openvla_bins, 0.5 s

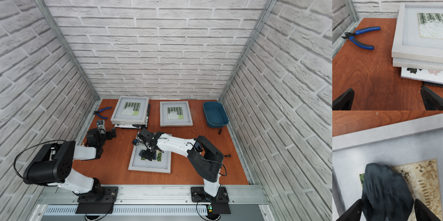R -116 268 751, -33 53 78, 28 -74 62, 74. L -422 135 837, -15 -40 90, 99 -8 12, 93. Camera 802, 1 -63 -78

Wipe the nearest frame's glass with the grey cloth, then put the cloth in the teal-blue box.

113 125 129 127 171 182 183 128 128 128 128 128 128 253
